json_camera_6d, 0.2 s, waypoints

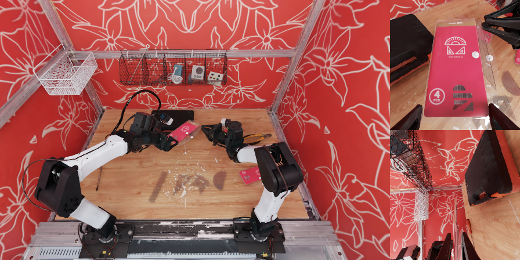R 45 -9 910, -73 -39 56, 11 74 66, 14. L -117 43 861, 58 7 81, 74 38 -56, 80. Camera 848, 0 -67 -74
{"right": {"position": [0.045, -0.009, 0.910], "rotation": [0.669, -0.548, 0.503, 0.112, 0.743, 0.660], "gripper": 0.014}, "left": {"position": [-0.117, 0.043, 0.861], "rotation": [0.348, -0.922, -0.167, 0.738, 0.380, -0.558], "gripper": 0.080}}

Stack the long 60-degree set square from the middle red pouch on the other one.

{"right": {"position": [0.040, -0.013, 0.914], "rotation": [0.670, -0.547, 0.502, 0.111, 0.743, 0.660], "gripper": 0.014}, "left": {"position": [-0.116, 0.043, 0.860], "rotation": [0.348, -0.922, -0.167, 0.738, 0.380, -0.559], "gripper": 0.039}}
